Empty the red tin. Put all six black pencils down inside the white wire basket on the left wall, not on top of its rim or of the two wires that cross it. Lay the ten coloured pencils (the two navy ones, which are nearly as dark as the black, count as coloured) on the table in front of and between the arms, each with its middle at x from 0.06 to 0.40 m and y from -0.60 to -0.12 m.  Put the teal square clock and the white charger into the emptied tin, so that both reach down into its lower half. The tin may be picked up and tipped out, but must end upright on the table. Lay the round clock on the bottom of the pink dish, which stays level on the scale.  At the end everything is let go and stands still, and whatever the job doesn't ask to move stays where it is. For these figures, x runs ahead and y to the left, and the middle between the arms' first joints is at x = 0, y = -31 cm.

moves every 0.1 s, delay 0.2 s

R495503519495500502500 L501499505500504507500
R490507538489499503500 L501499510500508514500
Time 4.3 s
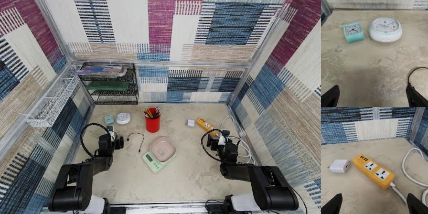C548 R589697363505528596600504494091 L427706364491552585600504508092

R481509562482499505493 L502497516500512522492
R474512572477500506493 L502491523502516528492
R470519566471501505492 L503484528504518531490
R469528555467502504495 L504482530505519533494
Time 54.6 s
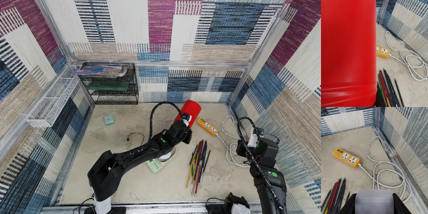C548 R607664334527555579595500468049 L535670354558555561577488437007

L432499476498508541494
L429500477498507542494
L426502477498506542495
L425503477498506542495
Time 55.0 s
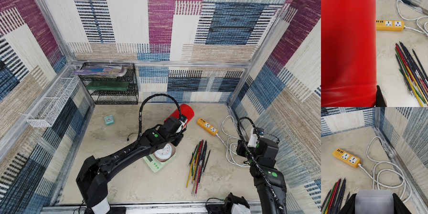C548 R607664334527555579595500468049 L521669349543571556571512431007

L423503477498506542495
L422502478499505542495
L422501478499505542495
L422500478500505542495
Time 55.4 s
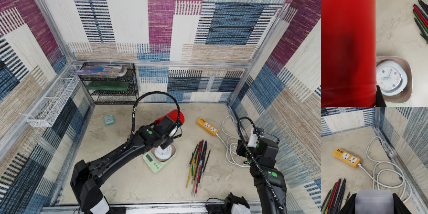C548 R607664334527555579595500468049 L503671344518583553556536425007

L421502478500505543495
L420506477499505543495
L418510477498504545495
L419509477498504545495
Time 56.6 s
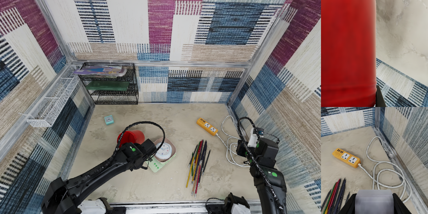C548 R607664334527555579595500468049 L446680328445560557479557420007

L463491492503503527495
L470491494502502522495
L478491495502501517495
L483491496502499513495
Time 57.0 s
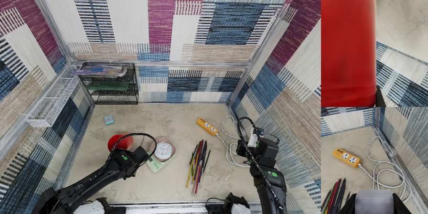C548 R607664334527555579595500468049 L435680326436546561463551423007

L487493495501499510495
L488494494500498509495
L487495493500498509495
L487495493500498508495
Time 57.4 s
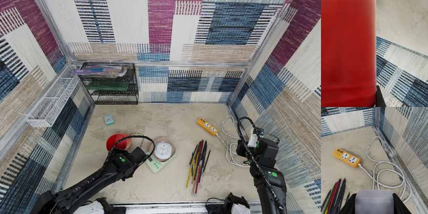C548 R607664334527555579595500468049 L435680326435543563460551424007

L488496493500498507495
L491497494499498506495
L495498496500499504495
L497499498
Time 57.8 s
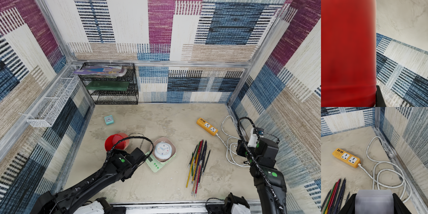C548 R607664334527555579595500468049 L432678325432539562458549423007

hold
hold
hold
hold
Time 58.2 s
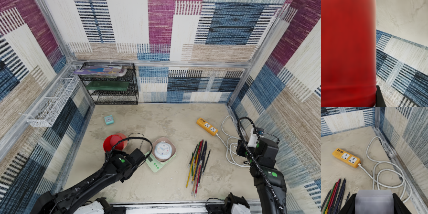C548 R607664334527555579595500468049 L431678325431538562458548423007

L499501503492500498495
L496500505485500498495
L495500509475501496495
L498499512469502495495
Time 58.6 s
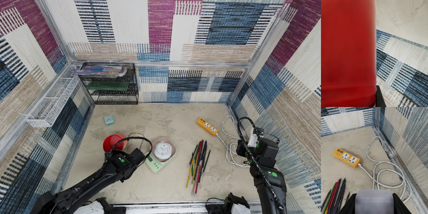C548 R607664334527555579595500468049 L429678325429541557460543419007

L500502513464504494495
L501506511462505494495
L502508507464506493495
L503508504466506493495
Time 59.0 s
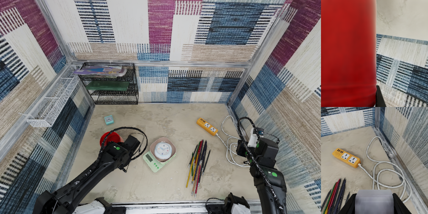C548 R607664334527555579595500468049 L426676329429555543464524410007

L505514501473506494495
L505520499479506494495
L507526497485505495495
L507527498490504495495
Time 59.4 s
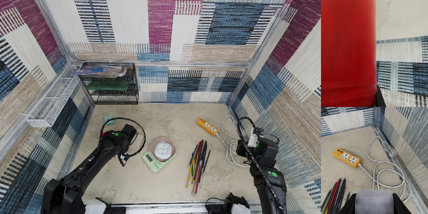C548 R607664334527555579595500468049 L425678331431566529463503407007

L507527498492503495495
L507524500494503495495
L508517502496503495495
L508513503496503495495
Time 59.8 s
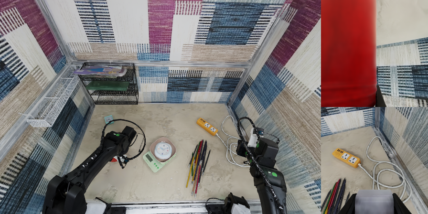C548 R607664334527555579595500468049 L424682330431567527462498407007

L507510502496502495519
L507509501496502496519
L507509501495502496515
L506509500495502496500
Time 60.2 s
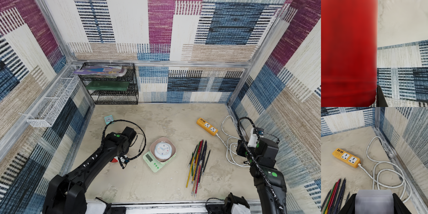C548 R607664334527555579595500468049 L425683331432567528462500408024

L506509500495502496500
L505506500496502497500
L503485500498501498500
L502464500
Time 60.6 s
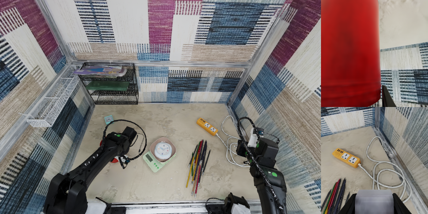C548 R607664334527555579595500468049 L426685331434570526461497408024

L499454503505494494500
L495457504509487490500
L491471502511480487500
L492481502513476484500
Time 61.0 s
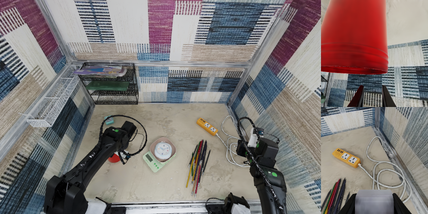C548 R607664334527555579595500468049 L427674334437572529464506407024

L494487504515475482500
L496487506517474481500
L496486508519473480500
L497485510520473480500
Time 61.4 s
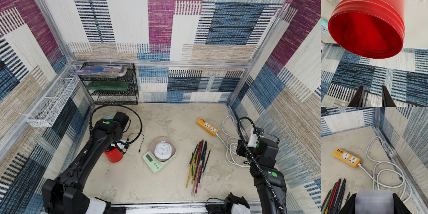C548 R607664334527555579595500468049 L423668336443578525489523403024

L497488512520473479500
L498491515520473479500
L498495519521473479500
L498497524522472479500
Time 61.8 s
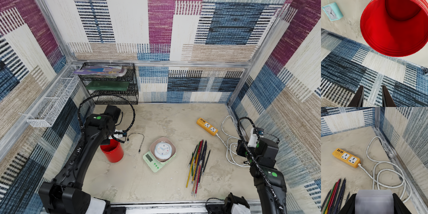C548 R607664334527555579595500468050 L421664339452584526519539410024

L498500530523472479507
L497502535525472479507
L496506540526472479509
L496509544526472479506
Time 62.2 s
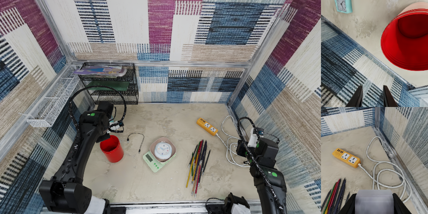C548 R607664334527555579595500468050 L418666346461587529553547429032

L495517549526472479509
L495525552525472478507
L493531556525472478512
L492532561527471478508
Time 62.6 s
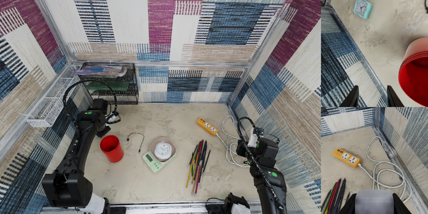C548 R607664334527555579595500468050 L415673357468587536577547456044

L492533565528471479512
L491534567529471479509
L490533569529471479514
L489532569529471479509
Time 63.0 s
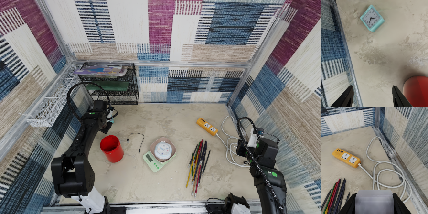C548 R607664334527555579595500468050 L412688373472586543593536488060

L489529567529472480512
L489526564528473481508
L490518557526476484509
L490511552524478486505
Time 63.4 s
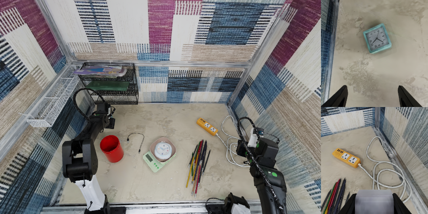C548 R607664334527555579595500468050 L410702387474582550597521515073

L492499545522483489505
L492491540521486492500
L494486529517490495500
L495485522513493497500
